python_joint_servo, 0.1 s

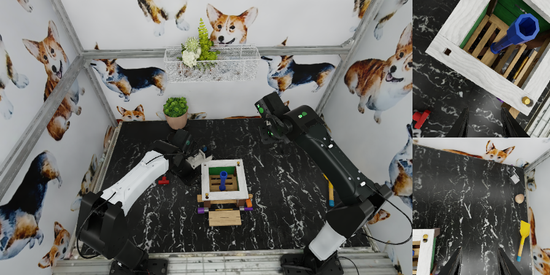R joints 29 96 113 -78 27 17, 365 -189 313, 59 -20 -78, 1 -97 25, 42. L joints -27 90 76 -58 17 23, 279 98 164, 12 -39 -91, -82 -55 13, 38. Camera -130 61 891, 64 -1 -76, -3 -100 -1
right.servo_j([0.503, 1.679, 1.968, -1.363, 0.476, 0.301])
right.gripper.move(0.042)
left.servo_j([-0.479, 1.566, 1.323, -1.013, 0.297, 0.408])
left.gripper.move(0.038)

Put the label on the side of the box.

left.servo_j([-0.395, 1.527, 1.291, -1.053, 0.257, 0.248])
left.gripper.move(0.035)
